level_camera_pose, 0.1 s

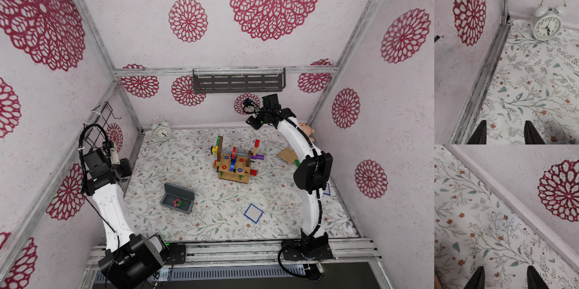R 166 637 702, -40 66 64, 70 -23 68, 36. L -407 629 421, -22 64 73, 96 0 29, 34. Camera 891, -1 77 64, 100 1 0
R541659426460566564570477568036 L398657355478564573596500529034

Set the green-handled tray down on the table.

R547669428463572559571481568036
